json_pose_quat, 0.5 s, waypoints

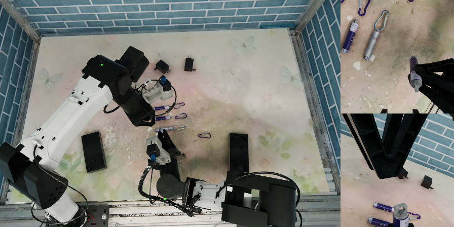R 240 15 133, 99 14 -6, 15 -93 35, 12. L 271 53 179, -19 -36 -91, -80 -49 36, 21. Camera 52 -13 828, 35 0 -94, -3 -100 -2
{"right": {"position": [0.240, 0.015, 0.133], "rotation": [0.073, 0.705, 0.179, 0.682], "gripper": 0.012}, "left": {"position": [0.271, 0.053, 0.179], "rotation": [0.210, 0.862, -0.462, 0.002], "gripper": 0.021}}

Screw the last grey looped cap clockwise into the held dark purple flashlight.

{"right": {"position": [0.287, 0.013, 0.125], "rotation": [0.037, 0.823, -0.017, 0.567], "gripper": 0.000}, "left": {"position": [0.290, 0.184, 0.175], "rotation": [0.085, 0.924, -0.369, 0.053], "gripper": 0.020}}
